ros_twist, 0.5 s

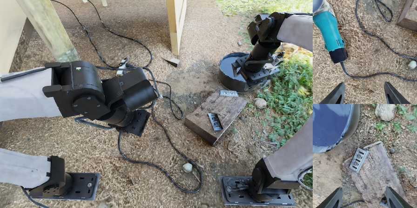R 363 -328 176, 19 -9 -98, -93 -34 -15, 69. L 158 76 200, 38 -14 -91, -38 -92 -1, 63. Camera -82 -4 600, 61 3 -79, 3 -100 -2

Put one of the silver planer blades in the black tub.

right_twist: {linear: {x: 0.049, y: 0.010, z: -0.077}, angular: {x: 0.15, y: 0.07, z: -0.60}}
right_gripper: {position: 0.068}
left_twist: {linear: {x: -0.066, y: -0.103, z: -0.083}, angular: {x: 0.01, y: 0.02, z: -0.21}}
left_gripper: {position: 0.062}
